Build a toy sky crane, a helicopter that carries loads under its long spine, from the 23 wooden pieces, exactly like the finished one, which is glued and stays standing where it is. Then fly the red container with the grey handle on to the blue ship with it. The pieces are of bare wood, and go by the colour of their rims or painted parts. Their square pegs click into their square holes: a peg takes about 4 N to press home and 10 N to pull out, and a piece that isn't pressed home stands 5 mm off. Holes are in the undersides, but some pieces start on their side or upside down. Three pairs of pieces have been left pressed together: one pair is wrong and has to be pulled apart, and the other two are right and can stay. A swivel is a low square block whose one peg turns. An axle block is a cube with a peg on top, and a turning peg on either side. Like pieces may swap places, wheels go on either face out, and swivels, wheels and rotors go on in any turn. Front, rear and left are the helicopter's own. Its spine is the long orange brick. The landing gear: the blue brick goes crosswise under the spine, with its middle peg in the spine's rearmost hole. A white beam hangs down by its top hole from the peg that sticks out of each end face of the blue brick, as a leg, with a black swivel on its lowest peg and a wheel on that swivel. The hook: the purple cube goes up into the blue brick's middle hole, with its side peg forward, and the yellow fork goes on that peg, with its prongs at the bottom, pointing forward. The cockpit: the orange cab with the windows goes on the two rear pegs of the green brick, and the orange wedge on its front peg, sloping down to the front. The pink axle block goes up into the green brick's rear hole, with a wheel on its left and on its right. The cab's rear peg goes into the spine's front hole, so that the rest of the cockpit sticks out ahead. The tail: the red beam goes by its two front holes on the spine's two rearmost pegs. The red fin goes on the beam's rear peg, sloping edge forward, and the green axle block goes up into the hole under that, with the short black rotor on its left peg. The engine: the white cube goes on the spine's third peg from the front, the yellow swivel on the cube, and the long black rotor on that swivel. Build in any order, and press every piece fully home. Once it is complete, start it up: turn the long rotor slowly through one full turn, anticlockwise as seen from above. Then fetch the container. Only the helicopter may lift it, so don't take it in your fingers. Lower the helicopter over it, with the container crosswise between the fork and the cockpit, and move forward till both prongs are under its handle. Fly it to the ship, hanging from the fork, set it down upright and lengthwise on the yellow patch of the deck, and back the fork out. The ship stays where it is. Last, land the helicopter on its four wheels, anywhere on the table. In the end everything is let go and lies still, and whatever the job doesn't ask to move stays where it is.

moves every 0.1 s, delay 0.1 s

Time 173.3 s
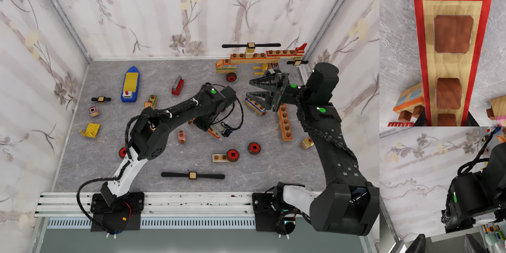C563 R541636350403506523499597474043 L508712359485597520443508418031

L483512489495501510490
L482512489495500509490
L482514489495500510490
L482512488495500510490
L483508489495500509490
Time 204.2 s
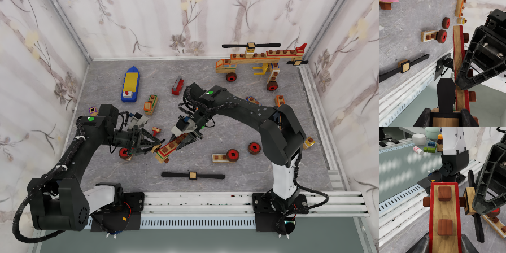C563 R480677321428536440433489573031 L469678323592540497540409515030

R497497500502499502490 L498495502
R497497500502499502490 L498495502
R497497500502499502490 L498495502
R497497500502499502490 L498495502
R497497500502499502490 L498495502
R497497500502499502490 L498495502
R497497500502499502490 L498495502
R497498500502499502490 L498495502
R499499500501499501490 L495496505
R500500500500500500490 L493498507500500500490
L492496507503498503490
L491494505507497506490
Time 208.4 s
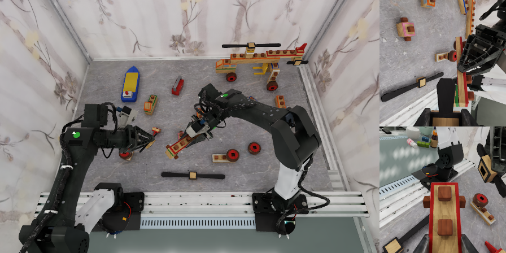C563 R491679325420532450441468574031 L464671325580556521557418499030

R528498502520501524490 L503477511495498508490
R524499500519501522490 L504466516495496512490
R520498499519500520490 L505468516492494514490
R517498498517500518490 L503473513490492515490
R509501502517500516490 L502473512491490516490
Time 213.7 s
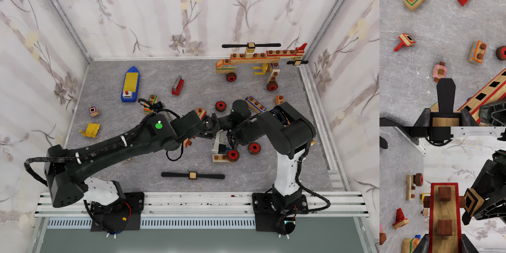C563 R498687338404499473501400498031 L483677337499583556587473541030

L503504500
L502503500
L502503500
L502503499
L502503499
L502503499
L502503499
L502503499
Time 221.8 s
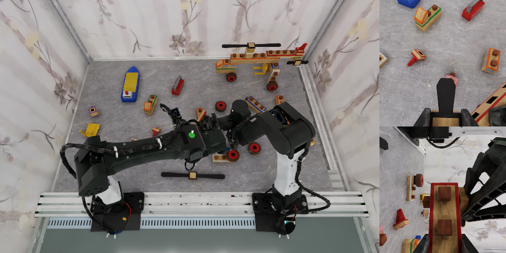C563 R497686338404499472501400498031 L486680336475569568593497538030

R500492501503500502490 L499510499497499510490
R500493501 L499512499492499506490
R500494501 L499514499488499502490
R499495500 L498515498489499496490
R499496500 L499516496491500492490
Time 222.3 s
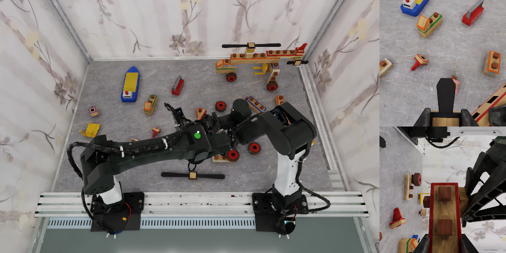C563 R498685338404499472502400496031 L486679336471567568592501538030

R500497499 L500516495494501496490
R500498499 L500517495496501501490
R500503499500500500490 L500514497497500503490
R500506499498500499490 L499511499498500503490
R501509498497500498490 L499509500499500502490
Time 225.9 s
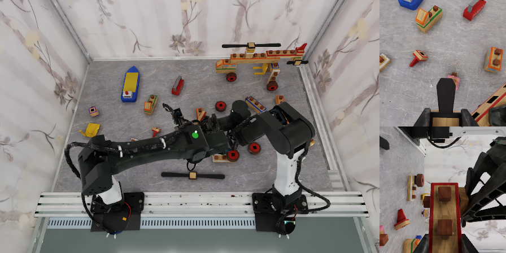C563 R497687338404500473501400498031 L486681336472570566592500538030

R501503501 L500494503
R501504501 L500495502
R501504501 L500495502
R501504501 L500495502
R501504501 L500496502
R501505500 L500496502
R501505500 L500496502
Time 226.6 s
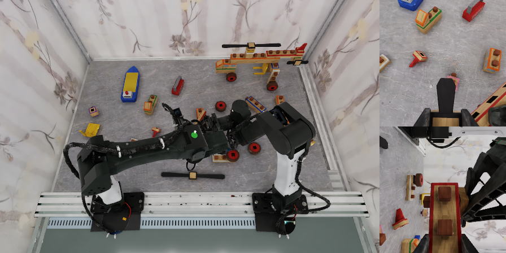C563 R497687338404499473502400497031 L486680336473569567592499538030

R501505500 L500497502
R501506500497500499490 L500497502
R501507500497500499490 L500498502
R501507500497500498490
R501509499496500498490
R501510499496500497490 L501502500
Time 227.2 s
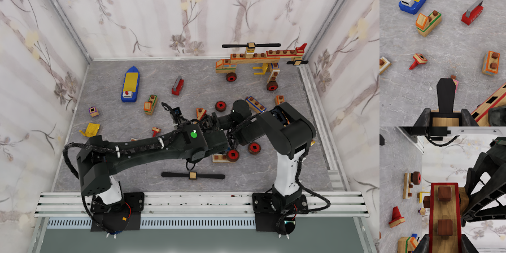C563 R497685338404499474503400495031 L486679336473568568592499538030

R501510499496500497490 L501502500
R501505499498499499490 L500501499
R500500499500499500490 L500500500
L500500500500504500490
L501500500499508500490
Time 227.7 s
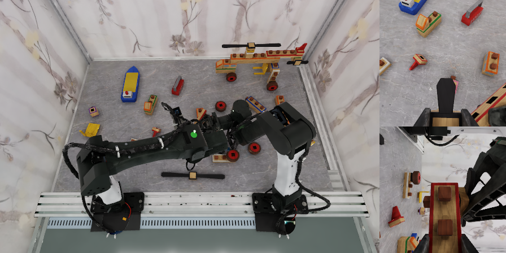C563 R497685339403498474503400495031 L486679337473568568593499538030

R500502499 L502501500499515501490
R500505499 L502504500499520501490
R500507499497499498490 L504506500499525502490
R501507499497500498490 L505507500498528503490
R502508499497500498490 L506508500498529503490
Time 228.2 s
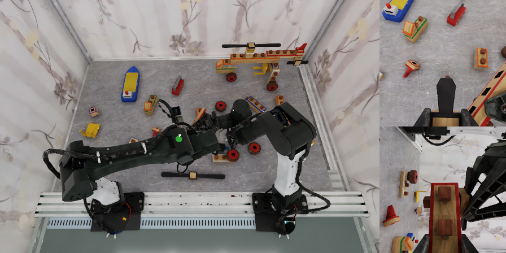C563 R496683339404498474505400492031 L486677337487566574598498519030

R503509499496500498490 L508509500497530503490
R504510499496499497490 L509510499496531503490
R505511498496499497490 L510511499495532503490
R506511498496498497490 L511511498495532503490
R506511498496498497490 L511511497495532503490
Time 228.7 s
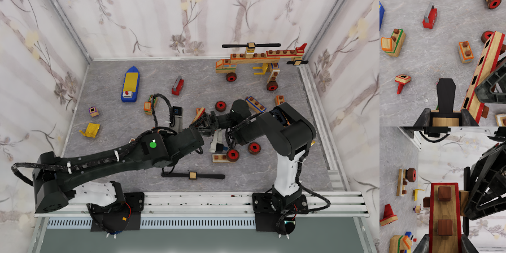C563 R495683339403497475505400492031 L486676337510566575599501485030

R507511497496497497490 L511511496496530503490
R507511497496497497490 L511511496496529502490
R507511497496497497490 L511511496496524501490
R507511497496497497490 L511511496496520501490
R508511496496497497490 L510511496496514500520
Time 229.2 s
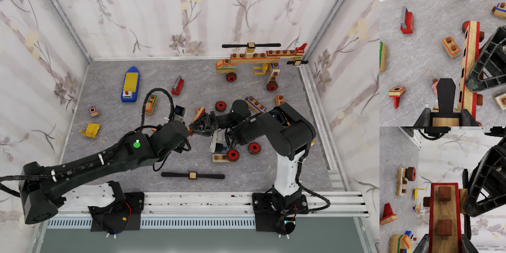C563 R495683339403497476505400492031 L487676337527567569591504459030

R508511497496497497490 L509511496496511499520
R508511497496497497490 L509512496496508498518
R506502500 L511522490492509500500
R503496501504499502490 L513532487489511503500
R503495503504500502490 L512534486488510503500
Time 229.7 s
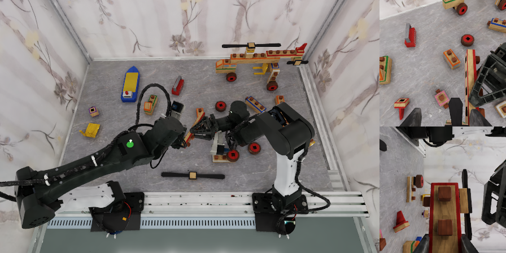C563 R496687337404500473501400500031 L487670340530561573591505458049

R501495503504501502490 L511531485488510502500
R500495502503501502490 L510522486489509499500
R508495514503505502490 L507501482491508497500
R518496526502509501490 L502485478493506497500
R517496525501508501490 L500484479494505498500
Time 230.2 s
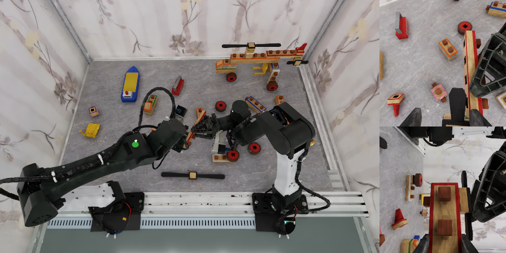C563 R498686339403499474502400497031 L488677338531566568588506453049

R520497527501509500490 L499488483495503499500
R521497527501509500490 L502493487496503498500
R525497531500511500490 L503497489496503498500
R520497526500509500490 L504496491496503497500
R521496525500509500490 L500496495496502497508
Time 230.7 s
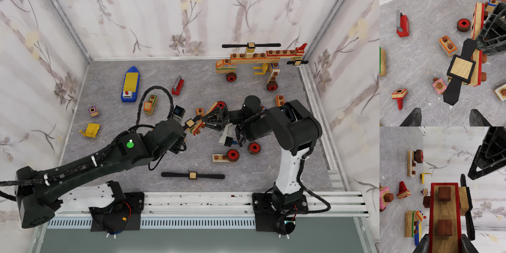C563 R508686350401499489502400495031 L486674335531568566588506452049

R523496526500509500490 L495496500496501497508
R527495530500511500490 L491496506497499498505
R526495528500510500490 L485508512497498498500
R521496521500508500490 L482520516
R516496516500506500490 L480530518498500500500
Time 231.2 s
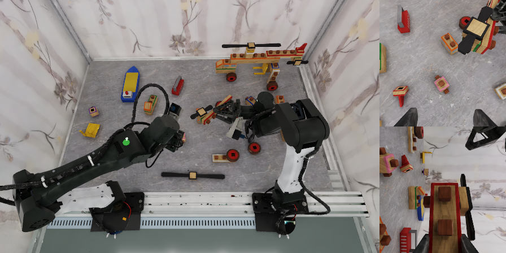C563 R521686361400499504501400495031 L482676338530570564589502455057

R510497511500504500490 L487527512
R504497507 L490524512499502498500
R501497505 L488523513501502497500
R499497504 L481529516500500497500
R499497504 L487521511501502497500
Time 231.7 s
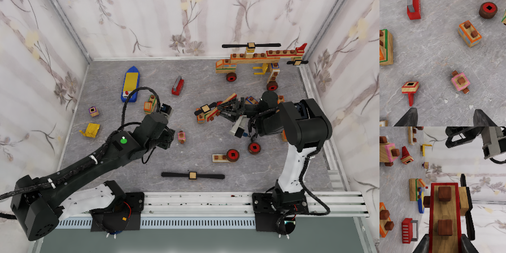C563 R523686362400499507501400495031 L473687343526573563591503458057

R499497504 L488519510502502496500
R499497504 L486520510503503496500
R500498502 L479527511503501496500
R500498501 L486520508503502497500
L488517506504503496500
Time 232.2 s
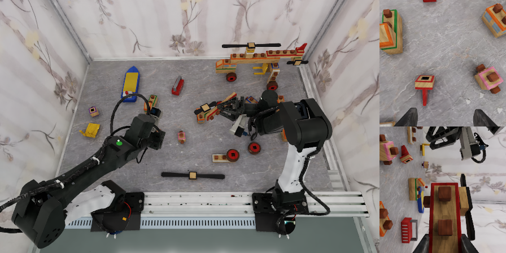C563 R523685363400499507501400495031 L463699346524575562593501463057

L489513505505503496500
L485515504504502496500
L489514503503502497500
L493510504504503497500
L498505504504503497500
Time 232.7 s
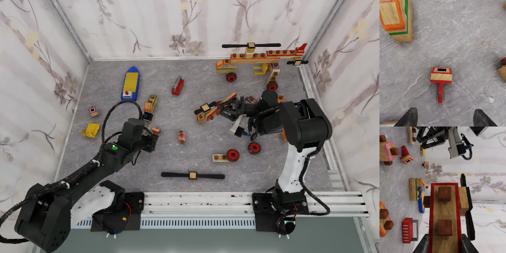C563 R523686363400499507501400495031 L455706347524574563594500465057

L501505505503503498500
L503506506503503498500
L502509506502503498500
L501510506502502499500
L501509506502502499500
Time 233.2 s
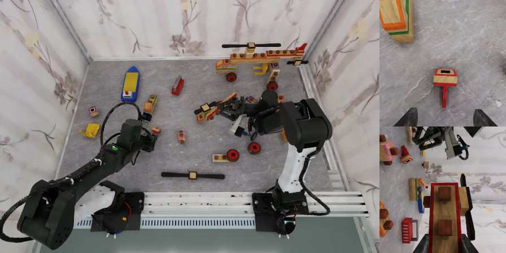C563 R523685363400499507501400495031 L454709348525573564593500464057

L502508506502502498500
L502507505502502498500
L502504503502502498500
L502502502502502498500
L502501501502502499500
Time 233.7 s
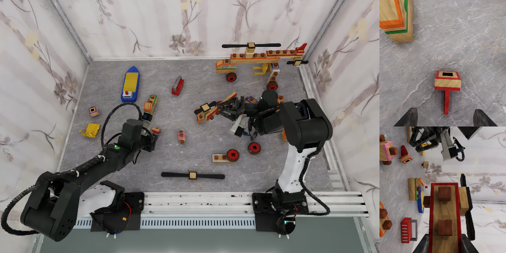C563 R523685363400499507501400495031 L455711350525572564593500464057

L501502500
L501503500
L501503500
hold
hold
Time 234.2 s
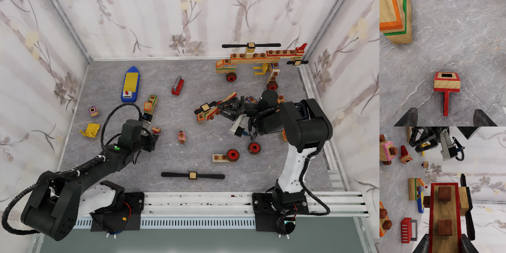C563 R523685363400499507501400495031 L455711350526571565593500463057

hold
hold
hold
hold
L502507505
L504512511500501500500
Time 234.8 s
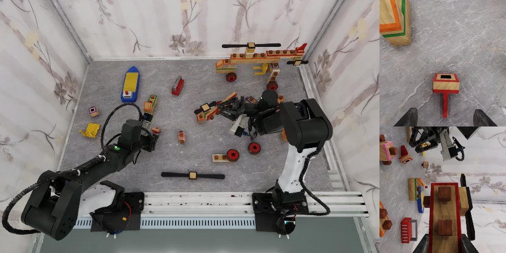C563 R523685363400499507501400495031 L455711350527571565593500462057

L504511510
L505506513
L506501514504500498500
L506502514504500498500
L505500512503500499500
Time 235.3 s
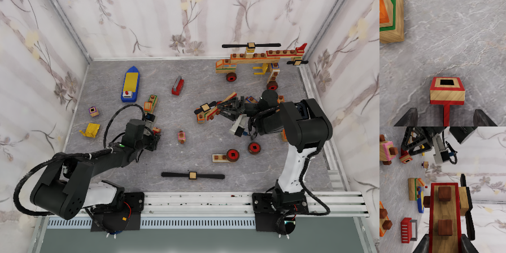C563 R523685363400499507501400495031 L456718353526573563592500462057

L505498512504500498500
L505498512503500499500
L506499512503500499500
L506499512
L506498512503500499500
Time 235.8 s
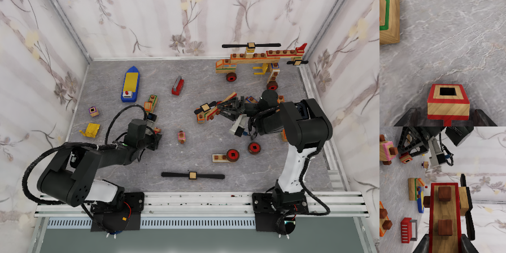C563 R523685363400499507501400495031 L457720356527572564592500462057

L505497510
L503498506
L503498504
L503498504
L502498504
L502498503
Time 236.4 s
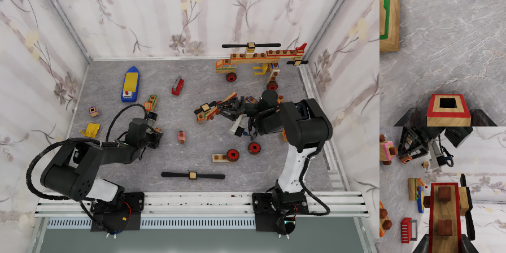C563 R523685363400499507501400495031 L458720357527571565592500462057

L502498503
L502498502
hold
hold
hold
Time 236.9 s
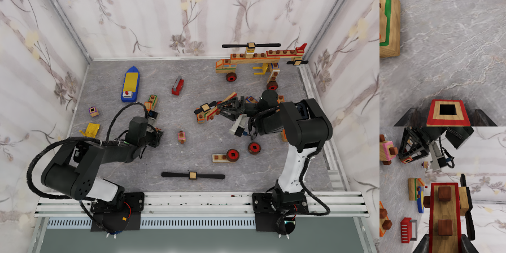C563 R523685363400499507501400495031 L458720358528570566592500462057

hold
hold
hold
hold
L500499500500500499460
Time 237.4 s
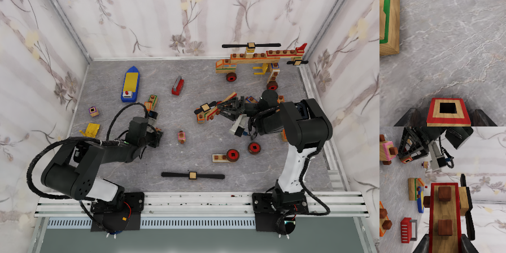C563 R523685363400499507501400495031 L458720358527571565592500462057

L500499501501500500460
L501499501501500500461
L501499501501500500470
L500499501501500500470
L500499501501500500470
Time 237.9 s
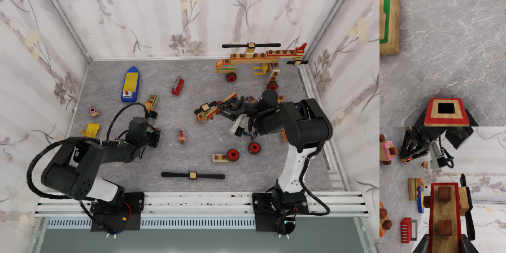C563 R523685363400499507501400495031 L458720358527571565592500462030

L500486501
L500473501
L502462500501497496490
L503459498501493492490
L502468492497489487490
L503475488495486484490
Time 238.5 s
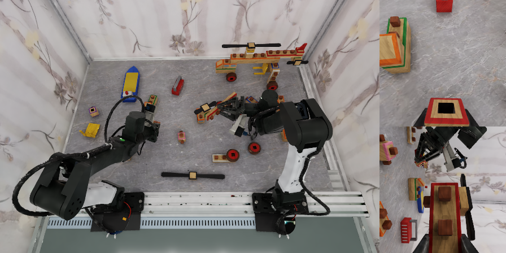C563 R523685363400499507501400495031 L459707360529565570593496465030

L503476488495484481490
L503473490496484479490
L502471491497483478490
L502469491497483477490
L503470490497484477490
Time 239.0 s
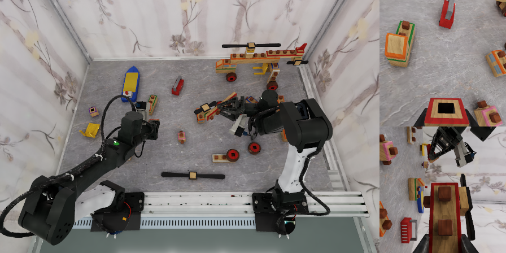C563 R523685363400499507501400495031 L461696356532560573594471482030

L502470489497484476490
L501471488497485476490
L500472487497485476490
L499472487496486476490
L498472487496486475490
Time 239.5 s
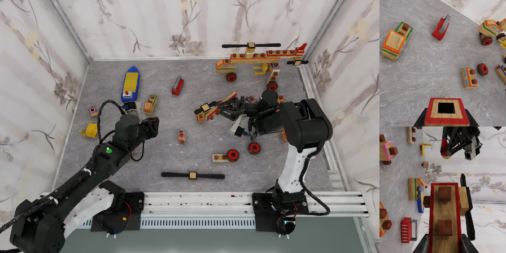C563 R523685363400499507501400495031 L462684352536551578583444499030

R487498503499498500490 L497473486496487475490
R475494506498496501490 L497475485496488475490
R463491509497494501490 L497478486496489477490
R455492510495493501490 L496480487496490479490
R457499510491494500490 L496483489496491482490
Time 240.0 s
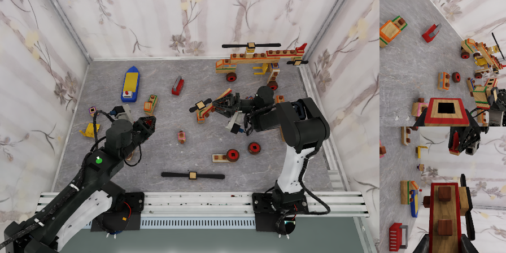C563 R514679364400497500503401489031 L461673346539541582559420512030

R458504509489496499490 L496484489497492482490
R457505508488496499490 L496484489497493482490
R456503506489496499490 L496484489497494483490
R455503504489496499490 L496484488497494483490
R455502502489496499490 L496483487497494482490
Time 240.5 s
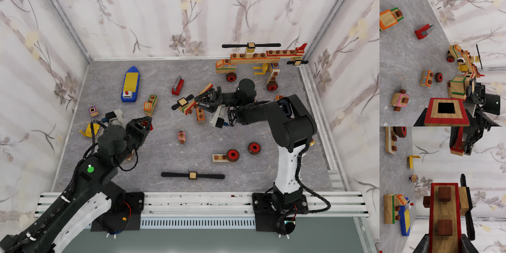C563 R497675365401495491505400494031 L459667342541535584538410519030

R457502502489496499490 L495484487497494483490
R456502500489496499490 L494485488497494482490
R456502498490496499490 L494485488497494482490
R456502496490497498490 L494486488497495483490
R456501494490497498490 L494486487497495482490
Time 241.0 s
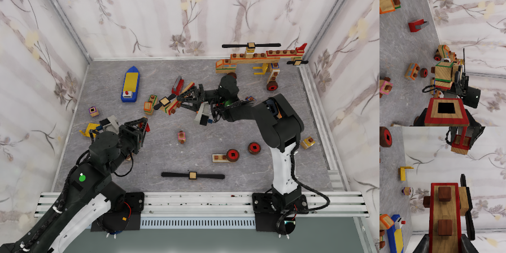C563 R482671363402493483507400499031 L458663338543529586518404523030

R456500492490497498490 L493486487497495482490
R457501492491497498490 L493486487497496482490
R457502490491496498490 L493487488497496483490
R457502489491496498490 L493488488497496483490
R458502488491497498490 L493489488497497484490
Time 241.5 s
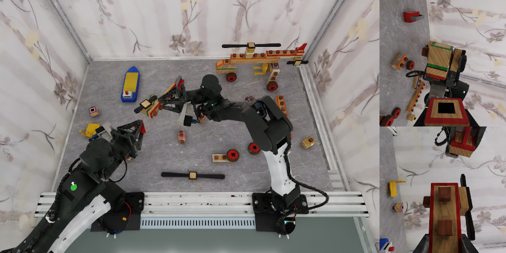C563 R465666356404491474508400504031 L455658333544522587494404527030

R461502487491497497490 L491493494498498488490
R466503489492498497490 L489496500499498492490
R471505492492498497490 L490499503499499495490
R475507495493499497490 L496501501499502496490
R479509497493500497490 L501502498500505497490
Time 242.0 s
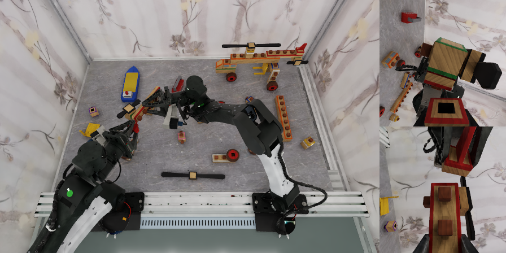C563 R454662350405490469508401509031 L450657333541519589482406529030

R481510497494500497490 L504502497500505498490
R483509497495500498490 L505502497500504499490
R484508498495500498490 L505504498500504500490
R485508498495500498490 L504503498
R485508498496500498490 L503504499
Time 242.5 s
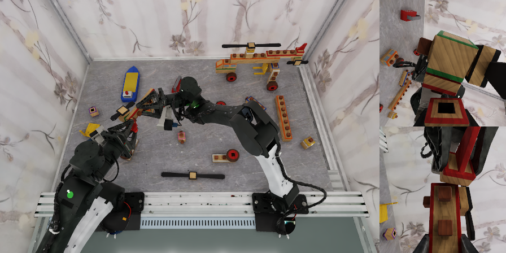C563 R450661348406490468507401512031 L451657333543519588480406529030

R485508497496500498490 L502503499
R486509498496500498490 L501502500
R488510500496501498490
R490511502496501498490
R491511503497501498490
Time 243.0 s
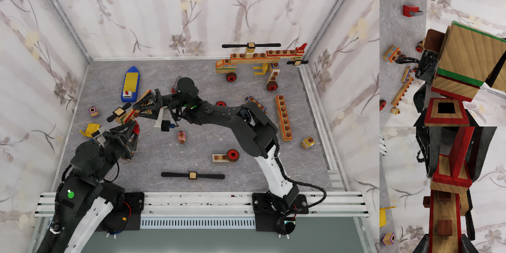C563 R448660346406490467507401513031 L451658333545519587481407531030

R491511503497501498490
R491510503497501498490
R493509502497501499490
R496506500
hold
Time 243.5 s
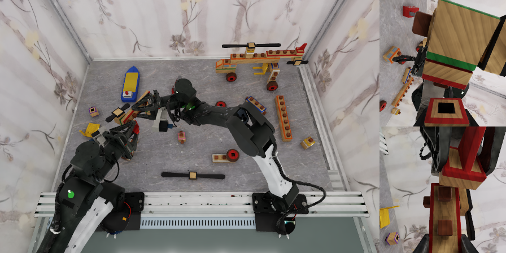C563 R446663347406490468505401515031 L451658333545519587482406530030

R500497500
R501496500
R501497500
R501497500
R501497500
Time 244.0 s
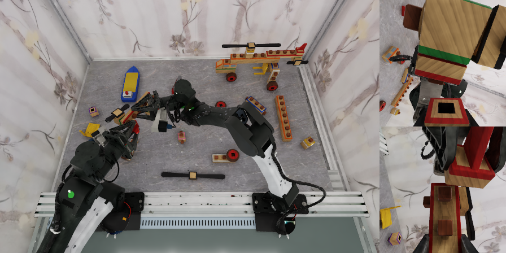C563 R446664347406490469505401516031 L451657333545519587481406530030

R500498500
hold
hold
hold
hold
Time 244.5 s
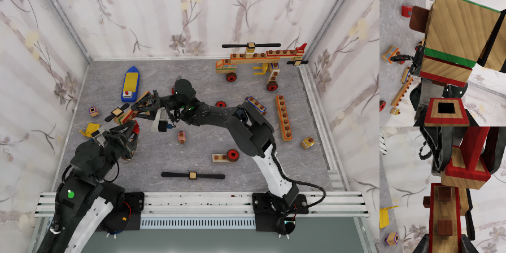C563 R446663347406489469506401515031 L451657333545519587481406530030

hold
L498502502
L496503504500499500490
L497503503
L501502502
L502501502
L500502503501501501490
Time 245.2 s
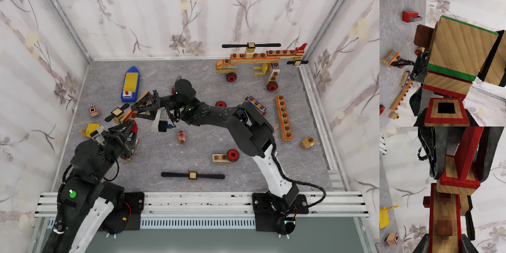C563 R446663347406489469506401515031 L449658334543519589481406529030

L500503503
L500503503
L499503504
L501502503
L504502501
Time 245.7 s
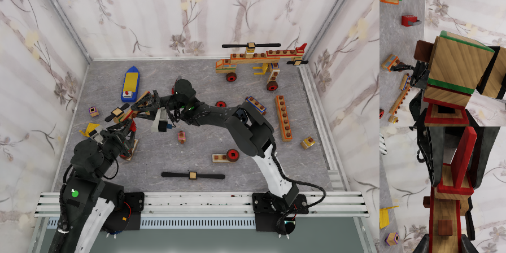C563 R446663347406489469506401515031 L448659336542518589481406528030

L504501501
L503501501
L503502501
L503502501
L502502501
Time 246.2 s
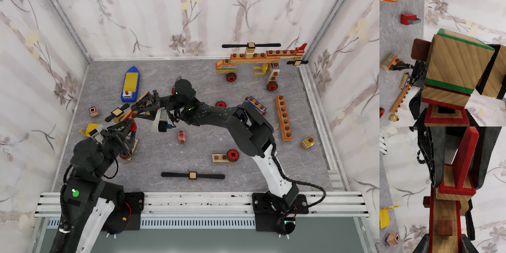C563 R446663347406490469506401515031 L448659336543518589481406528030

L502501500
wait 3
L500501500500499500490
L501502500
L501503501
L500504502
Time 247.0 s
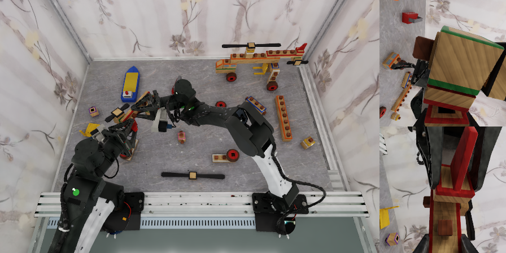C563 R446663347406490468506401515031 L449660336544519588482406529030

L498504504
L499504504
L499504504
L498504504
L497504504
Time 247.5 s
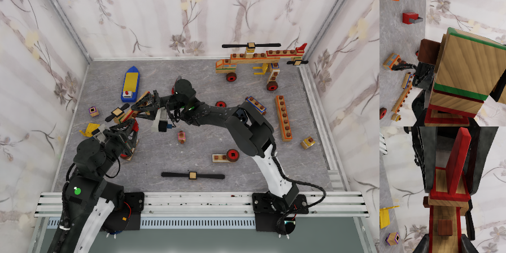C563 R446663348406490469506401516031 L449661337544518588482406528030

L497503503
R500499498 L497503503
R500499498 L498504502
R500499498 L499504501
R500499498 L499504501
